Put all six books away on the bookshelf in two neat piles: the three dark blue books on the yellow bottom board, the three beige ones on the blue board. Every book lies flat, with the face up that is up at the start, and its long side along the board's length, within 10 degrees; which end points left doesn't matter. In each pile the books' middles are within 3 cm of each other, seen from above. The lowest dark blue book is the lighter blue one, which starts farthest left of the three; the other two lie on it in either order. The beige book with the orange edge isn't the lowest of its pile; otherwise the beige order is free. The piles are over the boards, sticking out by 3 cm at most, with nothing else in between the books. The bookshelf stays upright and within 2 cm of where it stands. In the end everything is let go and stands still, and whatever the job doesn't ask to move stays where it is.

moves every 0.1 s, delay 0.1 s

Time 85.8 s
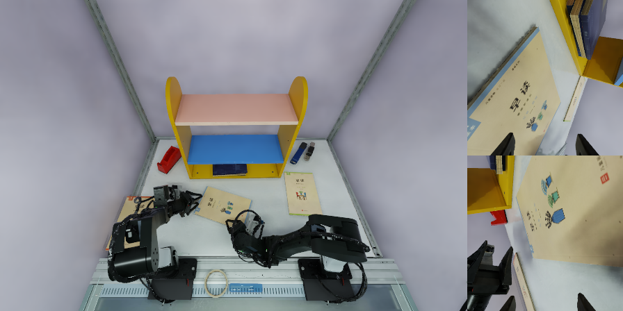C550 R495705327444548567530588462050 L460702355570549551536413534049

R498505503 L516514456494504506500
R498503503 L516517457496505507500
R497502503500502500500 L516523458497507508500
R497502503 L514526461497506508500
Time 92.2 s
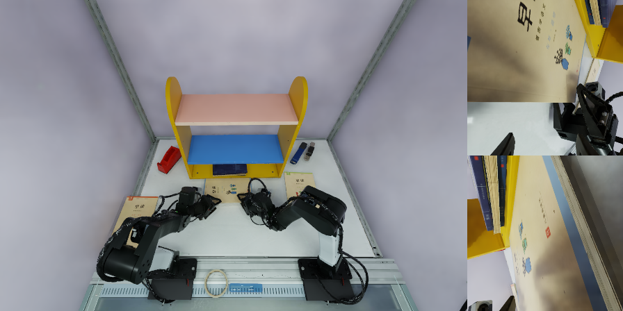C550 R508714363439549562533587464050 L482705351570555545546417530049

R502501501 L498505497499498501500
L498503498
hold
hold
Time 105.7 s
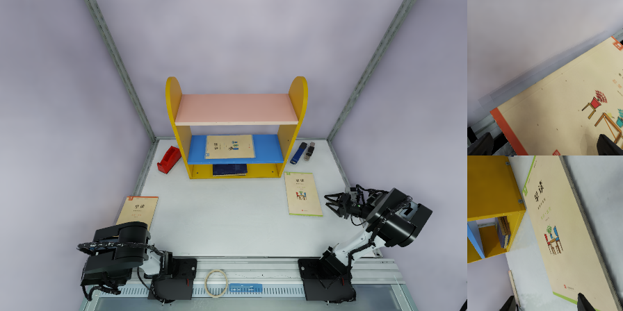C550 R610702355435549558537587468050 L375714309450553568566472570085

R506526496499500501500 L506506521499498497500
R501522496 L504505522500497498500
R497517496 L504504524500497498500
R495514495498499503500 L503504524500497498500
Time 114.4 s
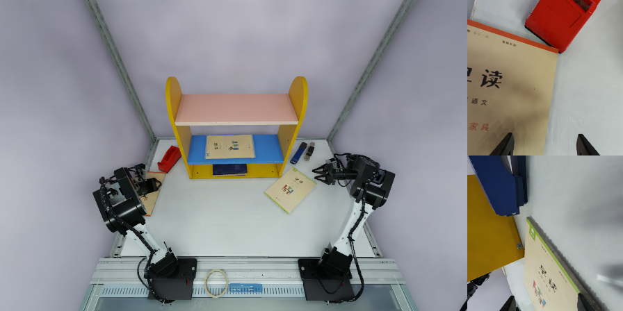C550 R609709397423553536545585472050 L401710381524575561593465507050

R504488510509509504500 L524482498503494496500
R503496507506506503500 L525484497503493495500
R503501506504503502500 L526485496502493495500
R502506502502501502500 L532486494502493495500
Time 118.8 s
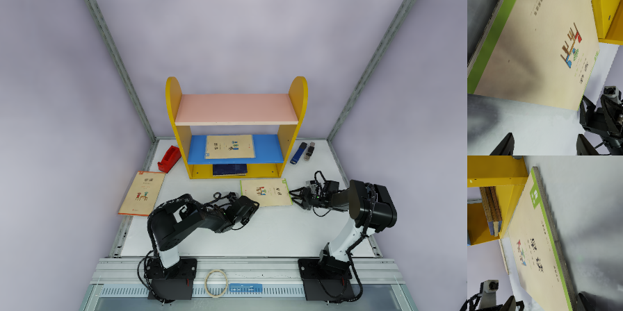C550 R572714367424547545540588475050 L527710349562560551546420539050

R493498497497502500500 L504489510503497498500
R502494501 L504489510503497498500
R508488502 L503490509503497498500
R509481503499502500500 L500494507503497499500
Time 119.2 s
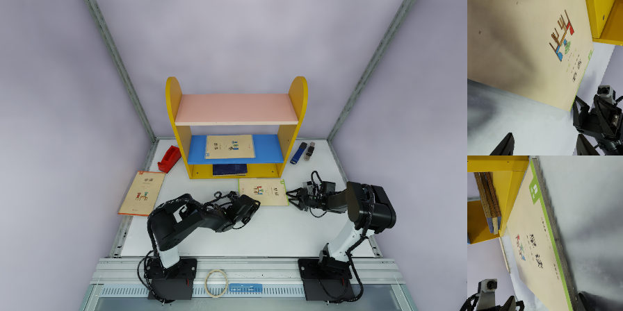C550 R569714366424548543539588472050 L528708350562559552544419538050

R509473504501504499500 L498497504
R508468505503506498500 L499498503
R494472496504511498500 L499498502
R482478489503515499500
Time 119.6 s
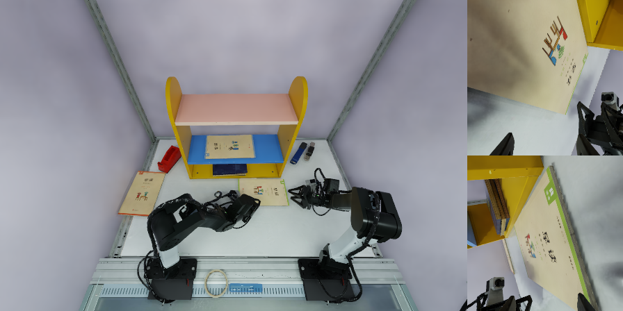C550 R571707366425548546539588471050 L528707352561557554543418538050

R480488487502514500500
R483494493502512500500
R491496501503511500500
R491498498504509499500
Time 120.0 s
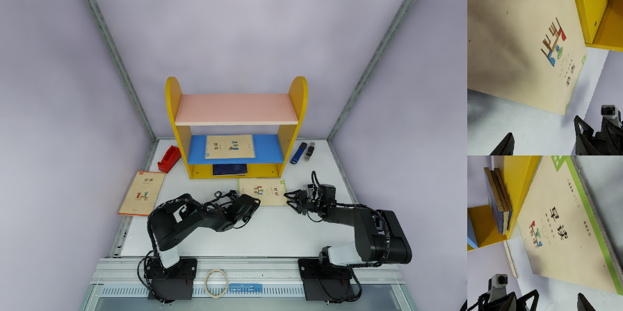C550 R563705359430550551537587466050 L528707352561557555543418538050

R491497498504507500500
R493494501506507500500
R495493503506506500500
R496492503506505500500
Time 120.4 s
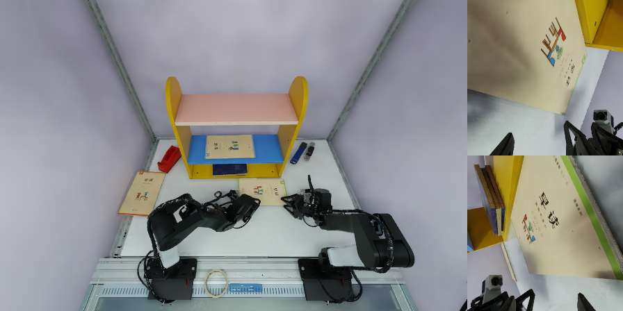C550 R560708355432551552536586463050 L528707352561557555543418538050

R497492504506505500500
R497492503506505500500
R497493503506504500500
R498492504506504500500
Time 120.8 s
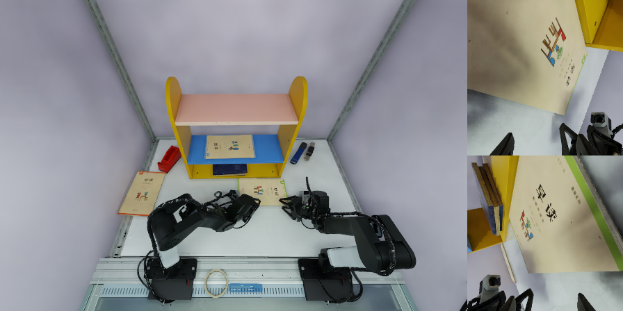C550 R558709353433552553536585462050 L528707352561557555543418538050

R499491505506504500500
R500491505506503500500
R500491506506503500500
R501491506506503500500
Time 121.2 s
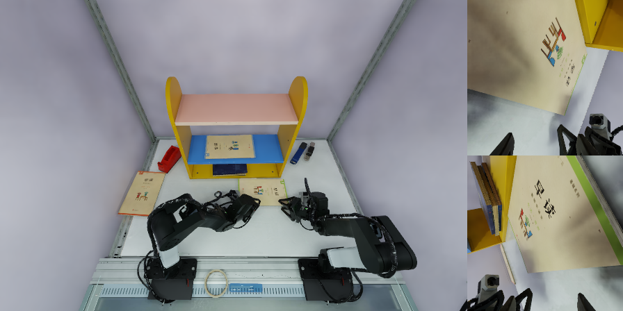C550 R557709353434552554536585462050 L528707352561557555543418538050

R501491506506503500500
R501491506506502501500
R501491506506502501500
R500492505505502500500
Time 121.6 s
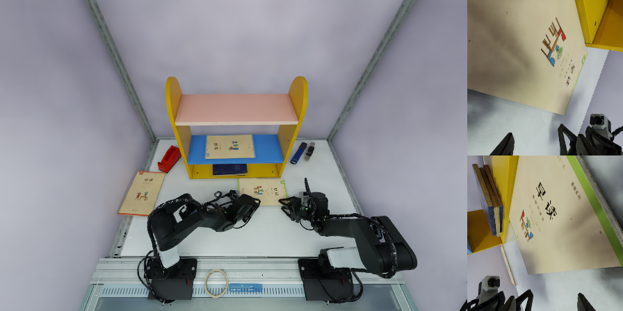C550 R557708353434551555535586463050 L528707352561557555543418538050

R500494504503501500500
R500496502
hold
hold
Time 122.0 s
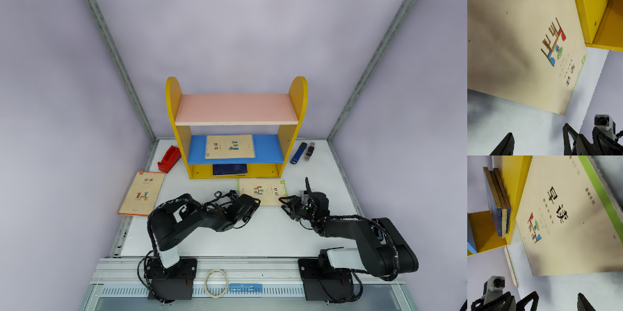C550 R557707354435549558535587466050 L528707352561557555543418538050

hold
R496501498 L499498499499504500500
R492500495500501500500 L498495499499507499500
R492500494 L497495498500511500500
R495501495500500500500 L495497499500512500500
R499498501501501501500 L494504498500514501500
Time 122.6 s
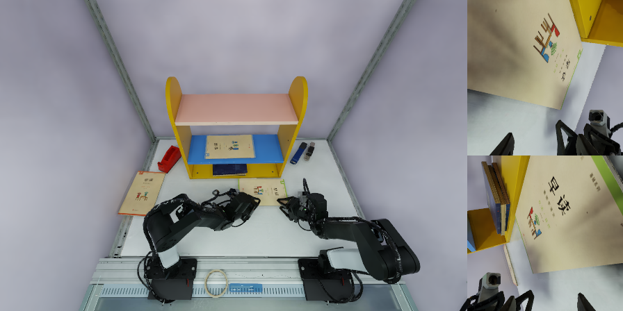C550 R555707353434549557535587466050 L527704352565556551543417535050

R499496503503500501500 L494510499500515501500
R499506502 L495518499500510502500
R499517501501500500500 L497525500500505502500
R500524498498500500500 L499529498499503502500
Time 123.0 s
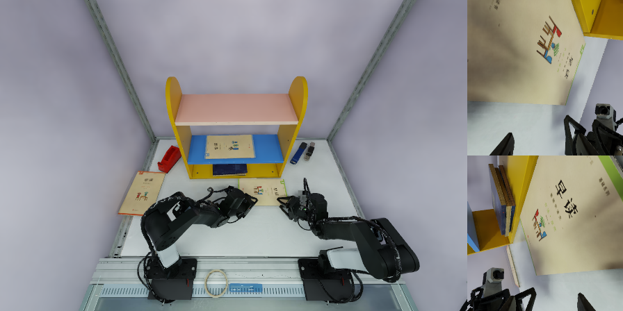C550 R555707353435547559534588467050 L525706353570556545546417531050

R499519499 L498529499498502503500
R499508503502499500500 L500521500
R498505503503499500500 L501516502
R498505504 L502515503
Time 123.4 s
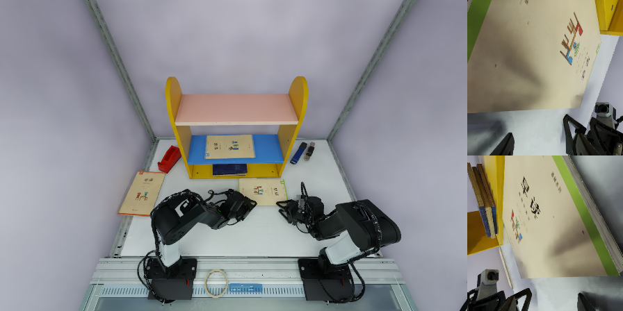C550 R555714352435550557535586464050 L524712352569558543548418532050

R499508505 L501515504499502501500
R500508509499500500500 L502511510
R502508513497501499500 L503507516500501500500
R503507513497504499500 L502506518500498501500
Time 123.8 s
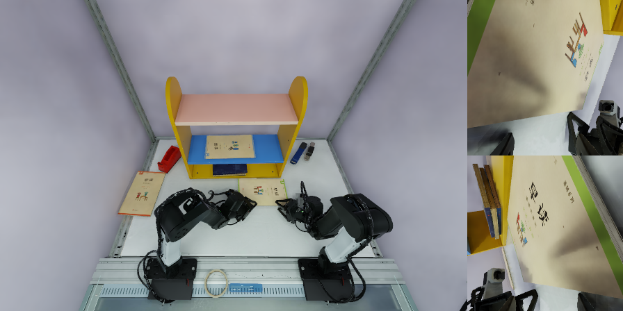C550 R554714355434547559534588467050 L525714353570557543548418531050

R503507512497507499500 L501506515500497501500
R502507508497507499500 L501506511500497501500
R502507507497507498500 L501508510500497502500
R501504506498505498500 L499509511499497501500
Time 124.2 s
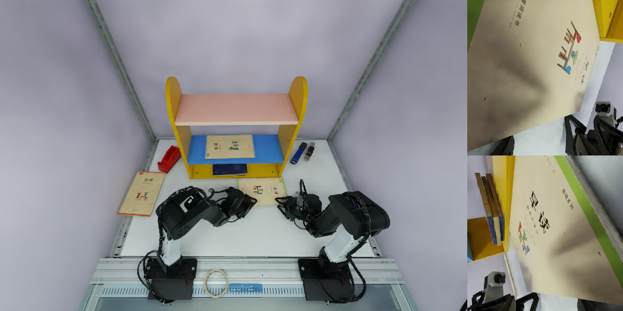C550 R554714358436547561532588466050 L525714356570556544547417531050

R502500505499504499500 L497510512
R503501502499503499500 L495509516
R503501498499503498500 L494508519499499501500
R503502496 L494505522
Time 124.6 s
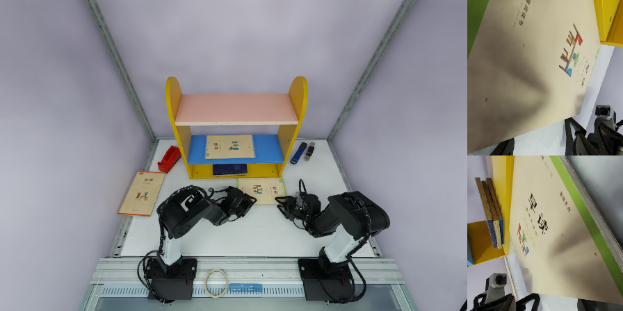C550 R554714358438548562531588464050 L525714357570556544546417532050

R503503494498502498500 L493501528
R502504494 L496492531503496502500
R501505495 L498484535505495502500
R500505496 L501477537507493502500
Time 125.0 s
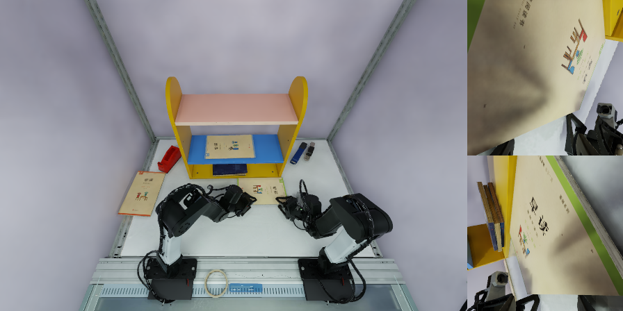C550 R555713358440548564532588464050 L525714358573558537547419535050

R500506495 L503470539509493501500
R500506498 L504461540511493500500
R499506500 L505452540513493498500
R500506506 L504447539514493497500
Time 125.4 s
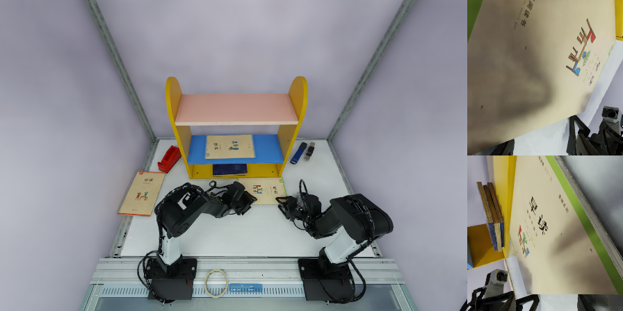C550 R555713358440548564532588464050 L525714358570564533552424539050

R500507512497499500500 L503445539515493495500
R500504517 L503449539515492495500
R499501517499499500500 L503454538515492495500
R499501512 L502461537515493496500
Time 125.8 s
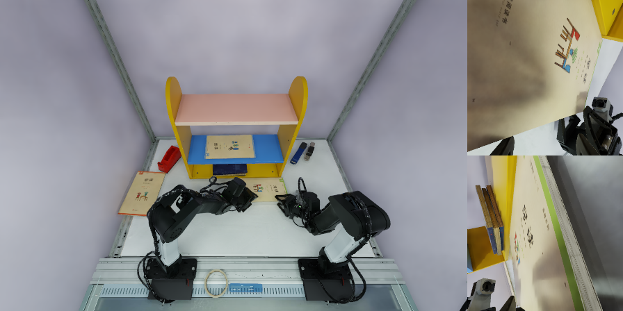C550 R555713362440549564532587463050 L526707359569564533552424539050

R499503507 L502466536514493496500
R500505503 L501482528513493497500
R500505501 L500496520512493498500
R500505501 L499505515512493499500
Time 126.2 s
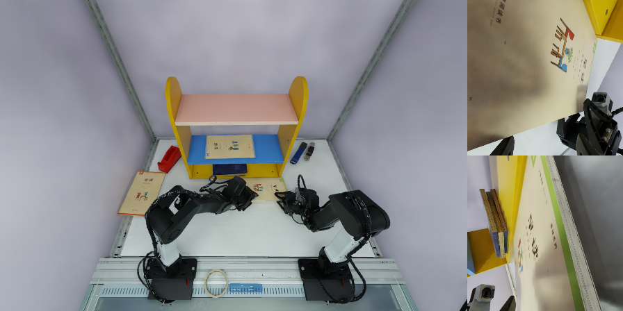C550 R554713364440548564531588463050 L526705359570563534551423538050

R500504501 L498510507511493499500
R500504502 L497514501509493500500
R500503501 L497513499506494500500
L500507497504495499500
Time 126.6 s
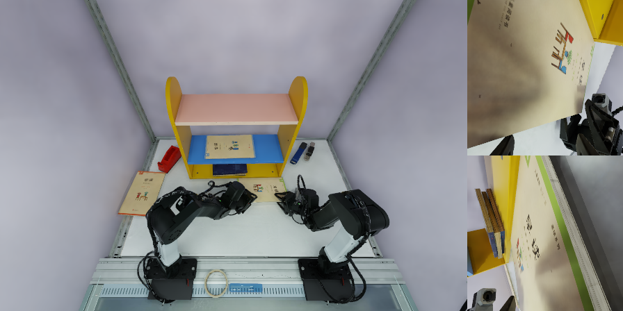C550 R555714364440550563532587462050 L524708358569560541550420534050

L504502494503497499500
R500499502 L504501492
R500499502 L504499492
L502496494
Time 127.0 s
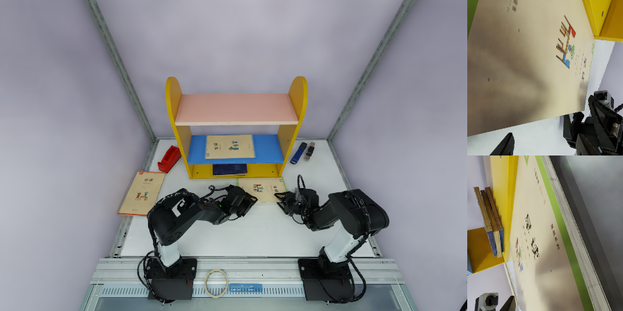C550 R554714364439550562532587462050 L525709355568559543549419532050

R500499502 L502494495501497498500
L502494494501498498500
L502496494
L502497496
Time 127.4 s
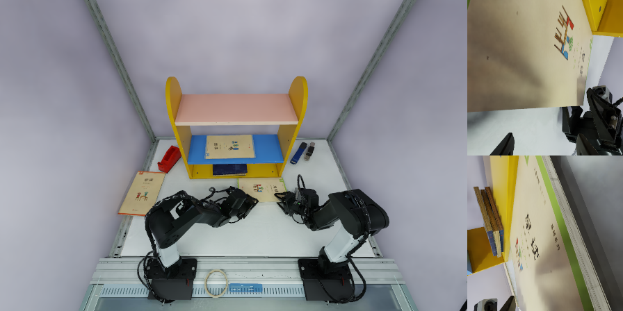C550 R554714364439550562532587462050 L526708353569558544549418531050

L502497499
hold
hold
hold
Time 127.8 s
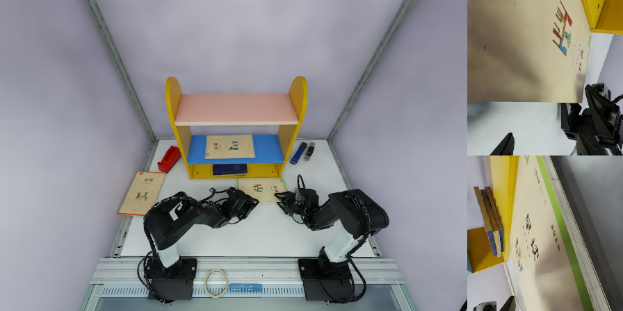C550 R554714364439550562532587462050 L526707352569557544548418531050

L497501499502498503500
L494502499503499506500
R499497501502500501500 L492501498505500507500
R498495502503499503500 L491502499506500509500
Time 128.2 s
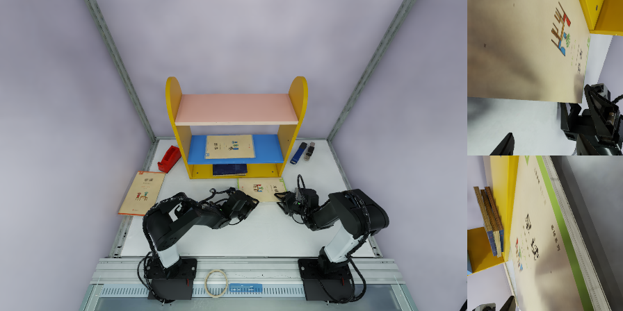C550 R554714364439550562532587462050 L526706352568557546549418530050

R499490498502500509475 L488503498507502512500
R501485493500502516475 L485503497509502514500
R503479493501503521461 L478502496511503517500
R503478492501503522473 L473502495513504520500
